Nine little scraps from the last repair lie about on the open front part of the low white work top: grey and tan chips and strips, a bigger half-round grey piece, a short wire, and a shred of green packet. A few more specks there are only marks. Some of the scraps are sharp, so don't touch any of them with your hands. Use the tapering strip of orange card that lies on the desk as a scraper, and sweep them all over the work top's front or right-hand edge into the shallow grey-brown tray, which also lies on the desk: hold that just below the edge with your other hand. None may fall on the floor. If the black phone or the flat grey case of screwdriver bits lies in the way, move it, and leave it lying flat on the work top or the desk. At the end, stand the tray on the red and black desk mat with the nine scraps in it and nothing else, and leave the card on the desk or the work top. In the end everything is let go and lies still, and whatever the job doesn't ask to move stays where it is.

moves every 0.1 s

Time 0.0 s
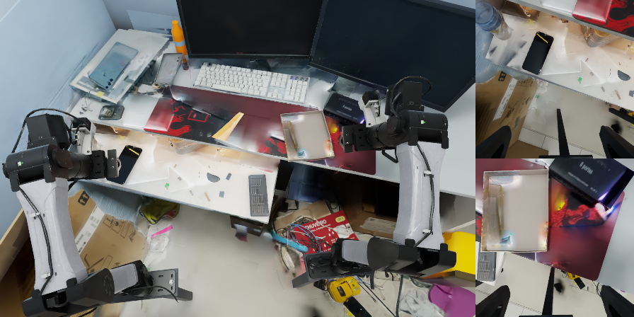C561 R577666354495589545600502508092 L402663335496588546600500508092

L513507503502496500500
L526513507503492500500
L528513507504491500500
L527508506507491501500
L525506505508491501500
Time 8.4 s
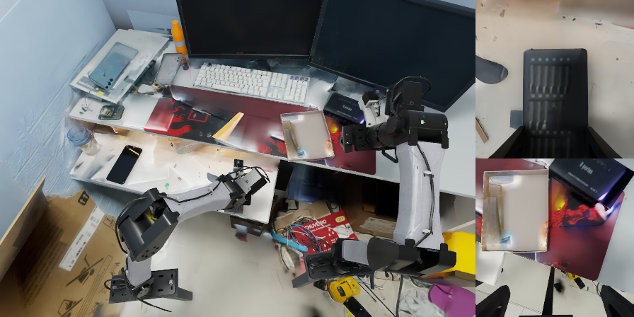C561 R577666354495589545600502508092 L488731344497590544599507492058

L480479515503508492490
L479481514503509492490
L471483513502510492490
L479482513502508492490
L481481514503509492490
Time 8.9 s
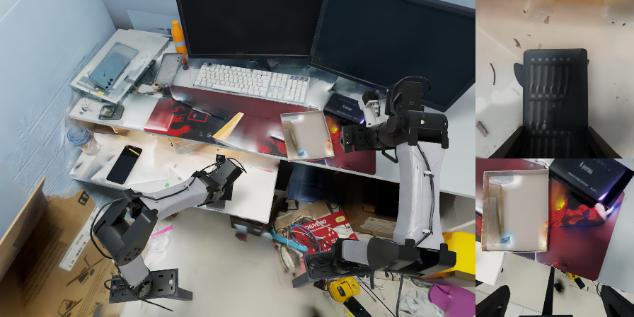C561 R577666354495589545600502508092 L474730348498591542599507489058

L481482514504510492490
L473483513503511492490
L480482512504509492490
L481482514504509492490
L481483514505511492490
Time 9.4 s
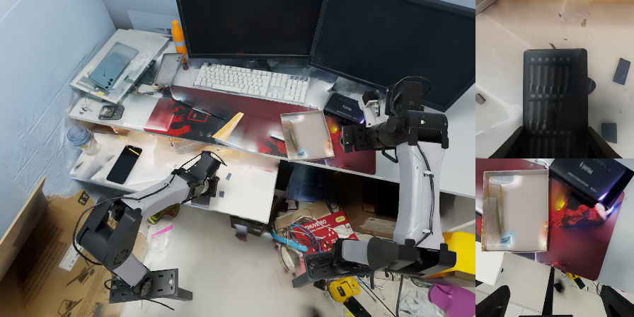C561 R577666354495589545600502508092 L462730350500591541599507485058

L475484514504512492490
L481483513505509493490
L483482514506510492490
L482482514506511492490
L474483515506512492490
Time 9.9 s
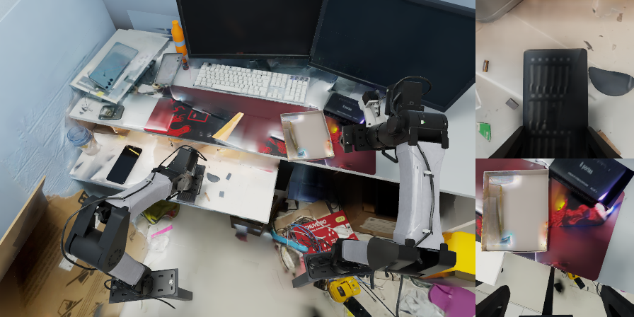C561 R577666354495589545600502508092 L448730353504592539598505479058

L480483514507509493490
L482483514507510493490
L482483514507511492490
L475482516507512492490
L480482515508509493490
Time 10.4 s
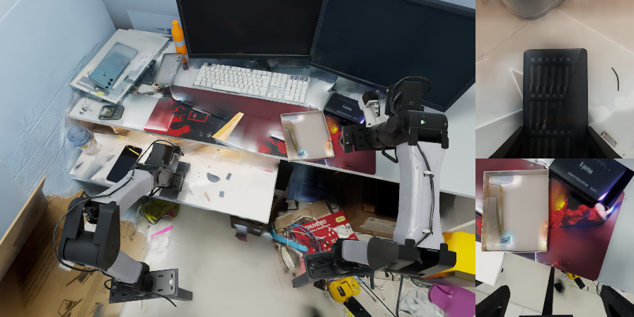C561 R577666354495589545600502508092 L435730356506593537597504476058

L482482515508510493490
L481482516508511493490
L475482519508512493490
L481482518508509494490
L483482522508510494490
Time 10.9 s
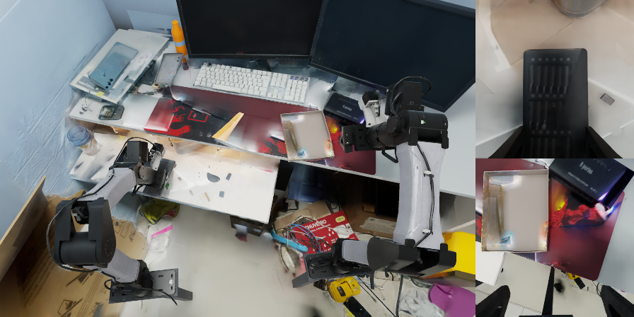C561 R577666354495589545600502508092 L420730358507592538597503474058

L482484523507510494490
L475485525507509494490
L476485520507507494490
L478489521508506495490
L482492522508506495490
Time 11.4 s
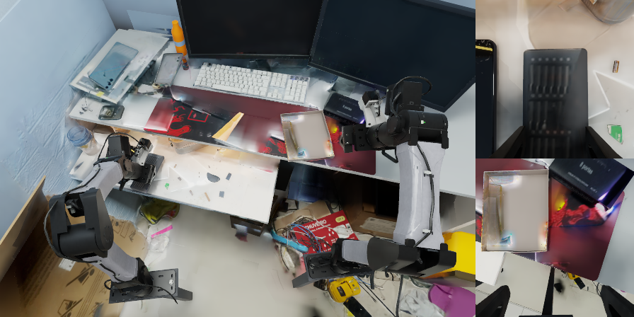C561 R577666354495589545600502508092 L407729363509591540596503471058

L481494524508505495490
L485491523509504495490
L495492520510505495490
L503495519510506495490
L506498518509506495490
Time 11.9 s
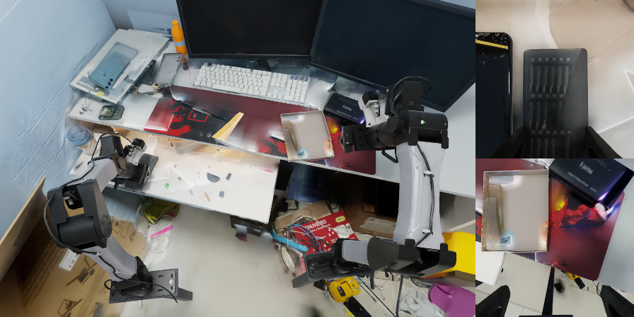C561 R577666354495589545600502508092 L401733365509592539596503472058

L506499515508505495490
L506499512507505495490
L506501509506505495490
L506503506505504495490
L507505503503504495490
